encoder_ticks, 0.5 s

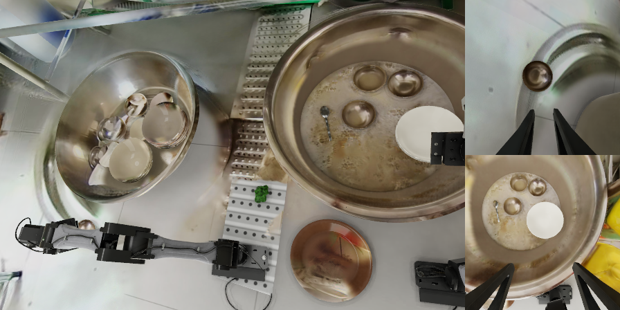R joints 16 77 99 -83 9 14, 279 -254 309, 47 -1 -88, -1 -100 0, 92. L joints 91 130 124 -49 7 -22, 15 889 153, 12 55 -83, 92 25 30, 30. Camera 0 8 1059, 30 31 -90, 10 -95 -30
2228,2929,3171,1099,2145,2212,92,3078,3531,3455,1493,2133,1797,30

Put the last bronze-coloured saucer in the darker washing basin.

2228,2929,3171,1099,2145,2212,92,3096,3620,3468,1594,2095,1709,31
